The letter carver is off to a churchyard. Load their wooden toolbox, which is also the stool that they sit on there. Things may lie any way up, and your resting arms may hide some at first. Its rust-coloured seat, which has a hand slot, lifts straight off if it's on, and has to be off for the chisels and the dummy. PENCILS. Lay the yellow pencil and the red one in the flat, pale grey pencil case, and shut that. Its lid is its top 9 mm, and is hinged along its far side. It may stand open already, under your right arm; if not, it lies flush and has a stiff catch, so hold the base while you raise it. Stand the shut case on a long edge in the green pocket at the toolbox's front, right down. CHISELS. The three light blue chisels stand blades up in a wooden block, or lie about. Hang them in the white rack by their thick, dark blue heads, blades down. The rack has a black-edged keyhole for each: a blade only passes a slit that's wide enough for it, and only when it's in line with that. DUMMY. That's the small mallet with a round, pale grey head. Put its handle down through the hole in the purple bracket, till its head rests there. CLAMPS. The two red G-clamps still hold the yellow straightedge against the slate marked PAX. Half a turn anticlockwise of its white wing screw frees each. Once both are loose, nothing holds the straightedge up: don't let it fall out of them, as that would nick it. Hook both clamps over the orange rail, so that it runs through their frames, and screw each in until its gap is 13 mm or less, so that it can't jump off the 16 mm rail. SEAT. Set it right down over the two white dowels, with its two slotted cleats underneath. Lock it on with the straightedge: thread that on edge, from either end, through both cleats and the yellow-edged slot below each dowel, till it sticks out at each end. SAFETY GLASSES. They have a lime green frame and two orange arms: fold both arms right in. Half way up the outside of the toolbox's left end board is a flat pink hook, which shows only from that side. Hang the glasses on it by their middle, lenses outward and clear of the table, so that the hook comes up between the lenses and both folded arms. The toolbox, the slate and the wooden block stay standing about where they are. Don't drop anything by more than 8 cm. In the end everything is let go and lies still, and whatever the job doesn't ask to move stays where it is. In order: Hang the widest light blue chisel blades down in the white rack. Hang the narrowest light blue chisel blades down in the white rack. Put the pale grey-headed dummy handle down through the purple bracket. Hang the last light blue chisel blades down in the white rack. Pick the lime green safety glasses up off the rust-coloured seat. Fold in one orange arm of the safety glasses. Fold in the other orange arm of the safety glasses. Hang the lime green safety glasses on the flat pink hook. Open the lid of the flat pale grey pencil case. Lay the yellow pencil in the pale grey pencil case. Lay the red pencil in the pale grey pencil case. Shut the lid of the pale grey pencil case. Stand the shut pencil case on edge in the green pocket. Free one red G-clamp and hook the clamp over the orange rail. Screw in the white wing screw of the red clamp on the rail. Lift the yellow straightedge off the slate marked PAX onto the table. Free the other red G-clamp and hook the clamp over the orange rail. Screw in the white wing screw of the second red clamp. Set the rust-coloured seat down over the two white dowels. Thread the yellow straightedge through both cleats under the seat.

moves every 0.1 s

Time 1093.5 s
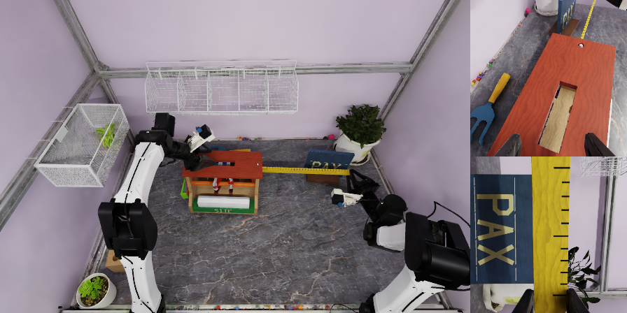C550 R604674377473496596502400497027 L476658388578559523528500404052

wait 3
R499500499
hold
R498500499
R498499499
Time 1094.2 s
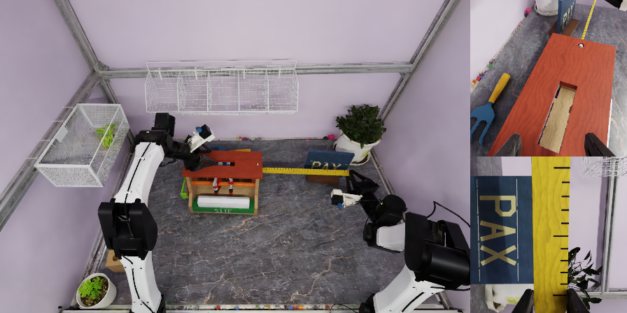C550 R604674377473497596502400497027 L476658388578559523528500404052

R497499499
R497498499
R497497500
R497496500
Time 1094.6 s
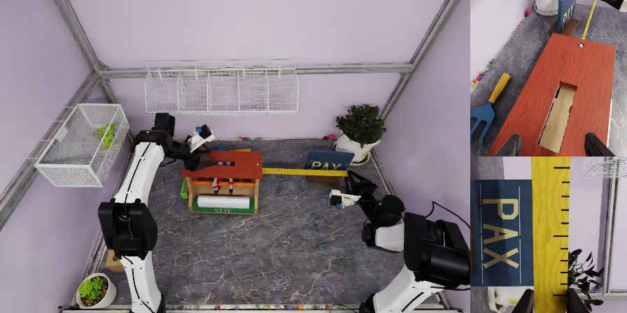C550 R603675376472498596502400498027 L476658388578559523528500404052

R497496500
R497496500
R496496500
R496495500
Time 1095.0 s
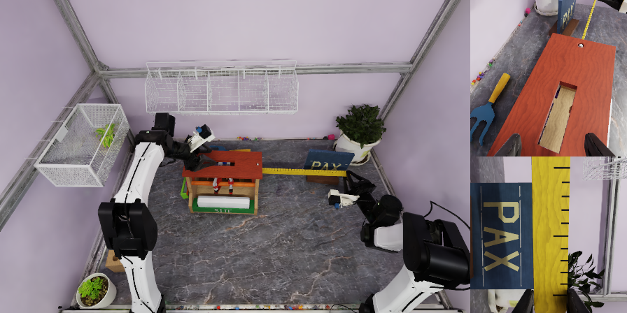C550 R602675377473498596503400498027 L476658388578559523528500404052

R494495500
R492495500
R491495499
R500500500500500500490
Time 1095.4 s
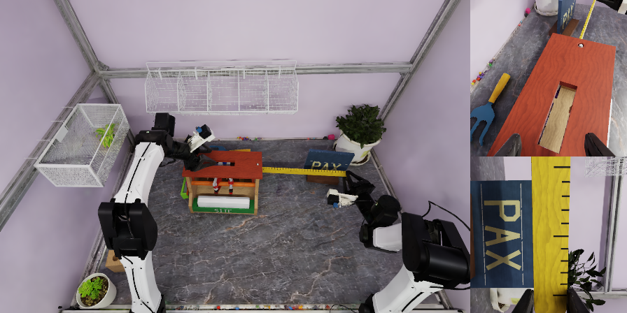C550 R602676377475498597503400499027 L476658388578559523528500404052

R500500500
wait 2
R501497500
R504495500501498499490
R505493500502497499490
R504490500503496499490
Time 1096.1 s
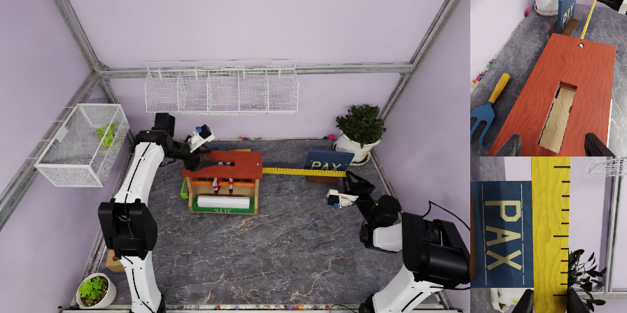C550 R602676377474498597503400499027 L476658388578559523528500404052

R504491501503497499490
R503491502503498499490
R503490503503498499490
R503490503503499499490
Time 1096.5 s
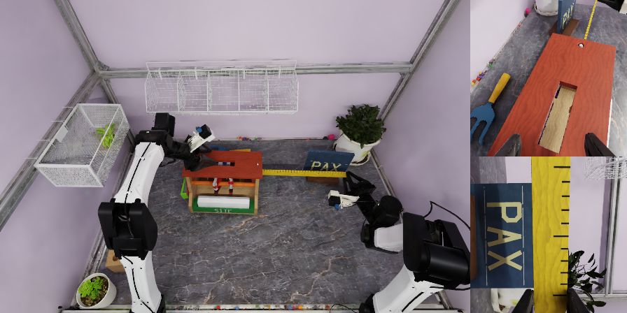C550 R602676376472498596503400499027 L476658388578559523528500404052

R503490503503499499490
R504491503
R503492503
R502494502
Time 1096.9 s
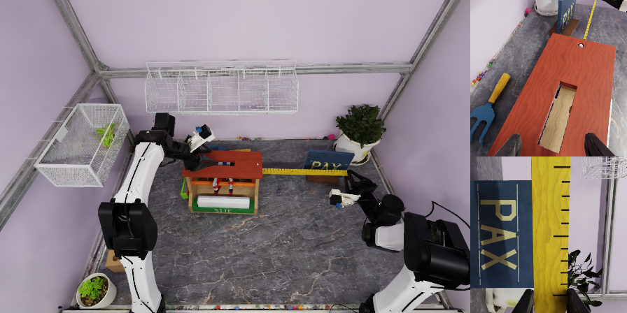C550 R603674377472497596502400497027 L476658388578559523528500404052

R500497501
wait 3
R499499500
R497499500
R495499501
R495499501
R495499501
R494499501
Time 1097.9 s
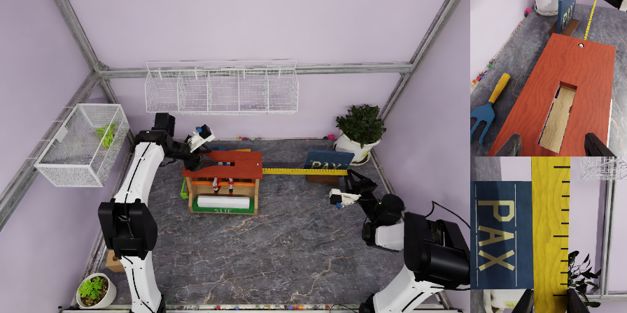C550 R602674377471496596502400497027 L476658388578559523528500404052

R494499501
R496499501
R497499501
R497499501
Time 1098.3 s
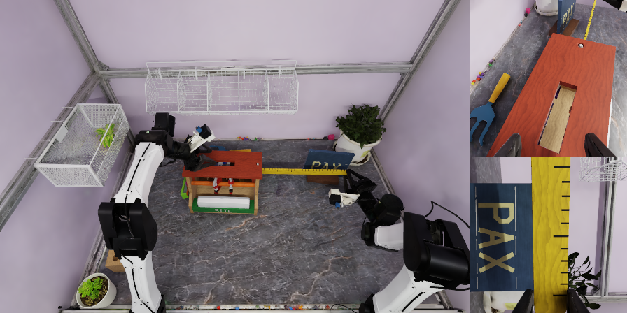C550 R602674377471496596502400497027 L476658388578559523528500404052

R497499501
R497499500
hold
hold
